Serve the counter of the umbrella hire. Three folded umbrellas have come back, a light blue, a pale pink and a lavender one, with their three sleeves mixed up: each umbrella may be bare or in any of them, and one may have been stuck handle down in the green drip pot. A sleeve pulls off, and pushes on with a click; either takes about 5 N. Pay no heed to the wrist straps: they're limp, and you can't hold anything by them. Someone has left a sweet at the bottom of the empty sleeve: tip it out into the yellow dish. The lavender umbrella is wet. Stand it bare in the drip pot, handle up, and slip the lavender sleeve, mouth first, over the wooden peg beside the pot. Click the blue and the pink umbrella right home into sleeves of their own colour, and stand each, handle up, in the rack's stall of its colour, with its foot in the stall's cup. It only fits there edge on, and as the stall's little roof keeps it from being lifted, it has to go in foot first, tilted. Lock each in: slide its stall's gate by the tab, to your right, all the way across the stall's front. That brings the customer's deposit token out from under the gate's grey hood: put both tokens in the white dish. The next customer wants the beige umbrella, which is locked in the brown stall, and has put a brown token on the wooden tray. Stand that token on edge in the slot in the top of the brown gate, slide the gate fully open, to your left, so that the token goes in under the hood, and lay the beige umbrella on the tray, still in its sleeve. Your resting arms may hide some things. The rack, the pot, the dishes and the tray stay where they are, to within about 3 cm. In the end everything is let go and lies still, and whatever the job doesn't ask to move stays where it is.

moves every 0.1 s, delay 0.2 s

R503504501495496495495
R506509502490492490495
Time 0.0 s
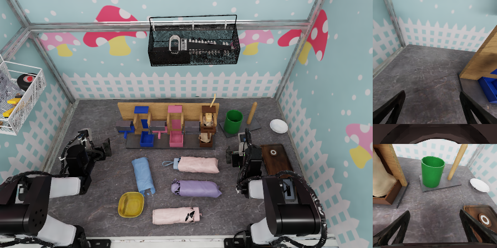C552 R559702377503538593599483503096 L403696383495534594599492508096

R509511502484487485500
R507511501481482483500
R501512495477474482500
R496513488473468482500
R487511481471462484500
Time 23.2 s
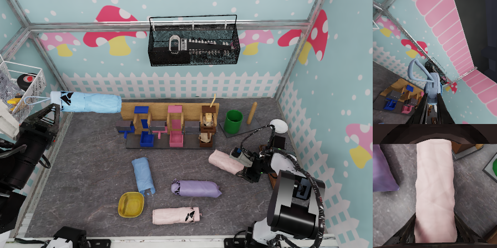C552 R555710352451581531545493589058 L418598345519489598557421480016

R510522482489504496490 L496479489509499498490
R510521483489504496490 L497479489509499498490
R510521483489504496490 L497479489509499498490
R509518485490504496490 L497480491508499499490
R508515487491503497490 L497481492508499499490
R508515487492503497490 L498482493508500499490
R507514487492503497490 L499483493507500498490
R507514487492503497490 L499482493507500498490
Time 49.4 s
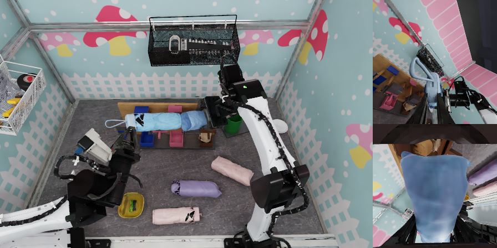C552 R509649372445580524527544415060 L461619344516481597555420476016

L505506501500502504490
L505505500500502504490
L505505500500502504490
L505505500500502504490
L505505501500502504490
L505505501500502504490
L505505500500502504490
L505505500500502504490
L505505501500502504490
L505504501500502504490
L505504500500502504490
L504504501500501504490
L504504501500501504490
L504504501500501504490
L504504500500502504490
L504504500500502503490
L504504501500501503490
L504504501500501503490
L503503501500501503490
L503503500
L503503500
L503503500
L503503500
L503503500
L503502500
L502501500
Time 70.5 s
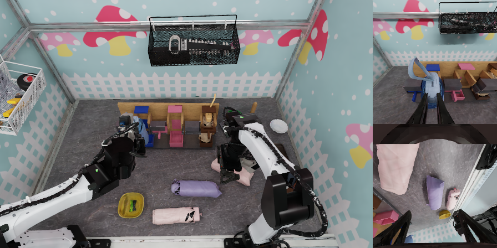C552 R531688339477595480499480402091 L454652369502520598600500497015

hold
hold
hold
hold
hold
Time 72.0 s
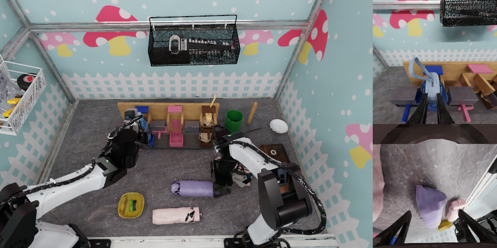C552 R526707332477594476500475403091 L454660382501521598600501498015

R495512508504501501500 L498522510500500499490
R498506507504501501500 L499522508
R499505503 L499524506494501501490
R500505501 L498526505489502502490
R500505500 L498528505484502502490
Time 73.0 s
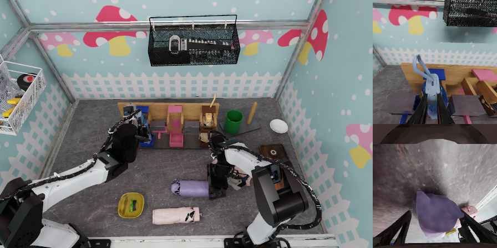C552 R523714333476595480499479402091 L453661386501523597600496500016

R501505499 L500529501495501504490
R501504499 L500529502497501504490
R501502499 L500530503497501504490
R500501500 L501531504496501504490
L501534505494501504490
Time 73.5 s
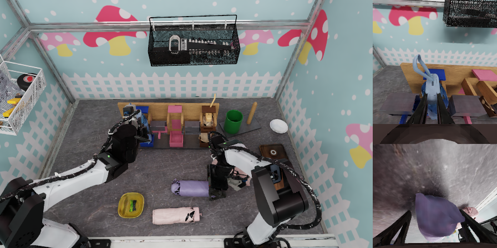C552 R523715333476595480499479402091 L453661387501521598600496500016

L501538505491501504490
L501540505489502504490
L500543504487502504490
L500544504486502504490
L500544504486502504490
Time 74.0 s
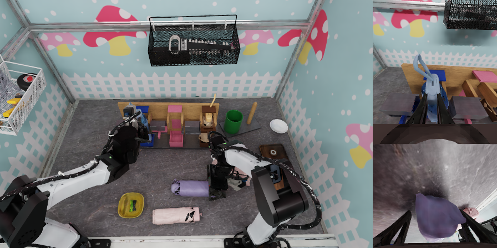C552 R523715333475595480499479402091 L452661387500518598600496501016

L500544504486502504490
L500545503486502504490
L500544503486502504490
L500544503486503504490
L500544503486503504490
L500544503486503504490
L501544503486503504490
R501500500500500500460 L501545503486502504490
R500500500500500500460 L501545503486502504490
R500500500500500500460 L500544503486502504490
R500500500500500500460 L500545503486503504490
R500500500500500500460 L500544503486503504490
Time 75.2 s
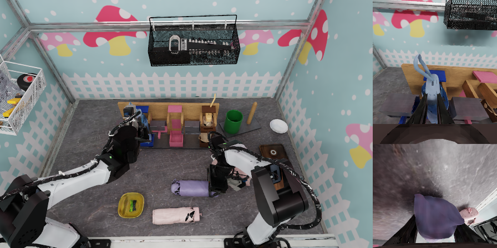C552 R523715333475595480499479402058 L452661387500518598600496501016

R500500500500500500460 L500544503486503504490
R502485501 L500538501486502504490
R503470502 L500531499487502504490
R504456503 L500524497488503504490
R503461504 L500525497488503504490
R501457504502499503490 L500518495489503504490
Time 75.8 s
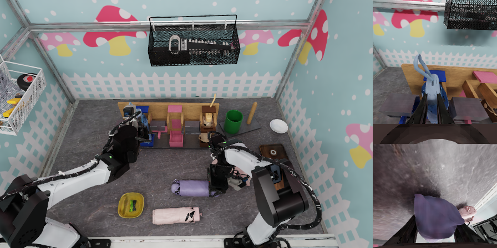C552 R524712333477595479499478403058 L452661387500518598600496501016

R502455503503498504490 L500512493490502504490
R502448506504498505490 L500505492491502504490
R499447514511495508490 L500497489493502504490
R497450519516492510490 L500488486496502503490
R495455522519490512490 L500484478500502502490
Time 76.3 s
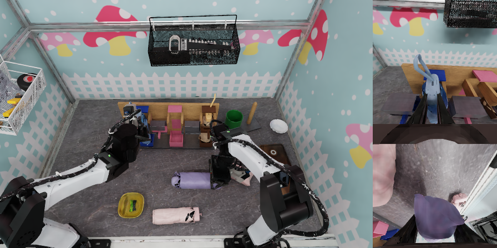C552 R524698336476595482500481402058 L452661387500521598600497500016

R493456524521488513490 L499478472505501501490
R491453526524488513490 L499481476506500500490
R489450527526487513490 L499490484503500500490
R489447528528487513490 L499496494
R489445529529486513490 L500499496
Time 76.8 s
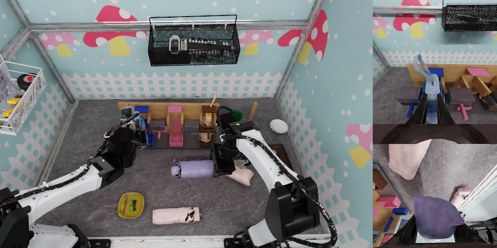C552 R524686343470595498510501401058 L452656380501520598600500499016

R491443529530486513490 L501499496
R491441528531486512490 L501499496
R491438526532486511490 L501499496
R491435524533486510490 L501499496
R492436522532487509490 L502499496
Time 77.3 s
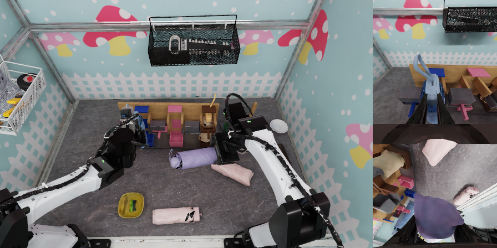C552 R523672350462591517522526406058 L452656380500520598600500500016

R493439519530488509490 L502499496
R494444517528489508490 L501499496
R493454514523492507490 L501499496
R493456513521493507490 L502499496
R494457512521493506490 L502498497
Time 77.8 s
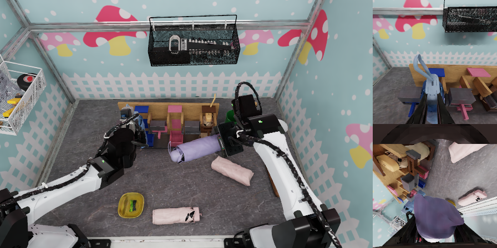C552 R523659354456584532531548418058 L452656380500520598600500500016

R494455512521493506490 L502498497
R494455512521494507490 L502498497
R494456511520494507490 L502498497
R495457511520495507490 L502498497
R495457511520495506490 L502498497
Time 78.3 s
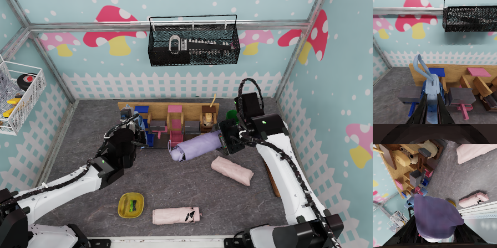C552 R523655355454581537534555424058 L452656380500520598600500500016

R495457511520495506490 L501498497
R494459511518495506490 L500498498
R494462510517496507490
R494465510516496507490
R495466509515497506490
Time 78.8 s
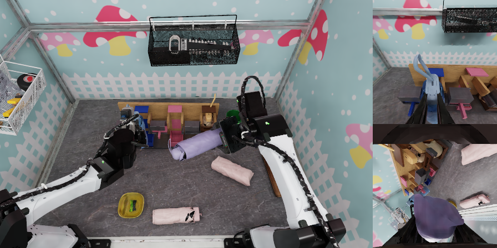C552 R523652355453579540536559428058 L452656379500519598600500500016

R495467509515497506490
R495467509514497506490
R495467509514497506490
R495467509514497506490
R495468509514497506490
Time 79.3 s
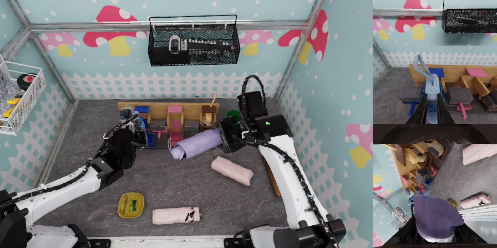C552 R523652356452578541536559428058 L452655379500519598600499500016

R495468509514497506490
R495471508513497505490
R495475506512497505490
R496476507511497504490
R496477506511498504490
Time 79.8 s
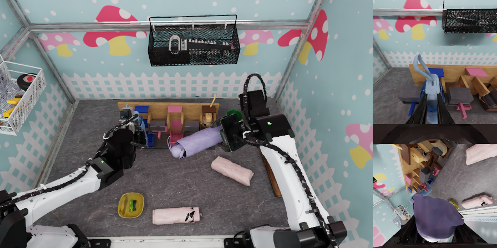C552 R522649356451576543536562430058 L452655379500519598600499500016

R496478507510498504490
R496478506510498504490
R496478506510498504490
R496478507510498504490
R496478507510498504490
R496478507510498504490
R496478506510498504490
R496478507510498504490
R497480506509499504490
R498483505508499503490
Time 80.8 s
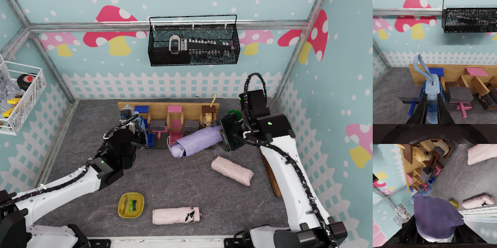C552 R522648357450575544536564432057 L452656379501520598600500499016

R498485504507499503490
R498485504507499503490
R498485504507499503490
R498485504507499503490 L504505510501501500490
R498486504507499503490 L507509521
R498486504506499503490 L507517522
R498488504506499502490 L506523521
